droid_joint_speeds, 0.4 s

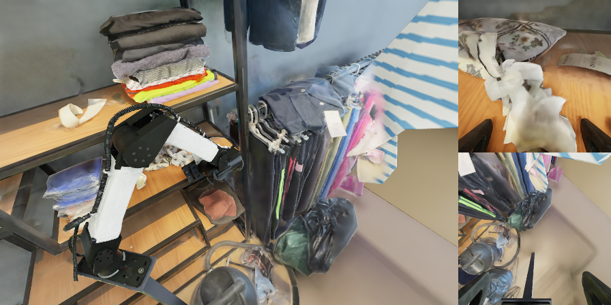R joints -12 77 99 -85 -6 -10, 274 -445 595, 46 0 -89, -1 -100 -1, 94. L joints -35 131 77 -42 -68 -95, 394 312 304, 50 77 -38, 83 -55 -2, 94. Camera -85 9 840, 70 21 -68, 21 -97 -9

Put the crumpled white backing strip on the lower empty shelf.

[0.00, 0.00, 0.00, 0.00, 0.00, 0.00, 0.00, 0.00, 0.01, 0.02, -0.04, 0.00, -0.04, 0.11]
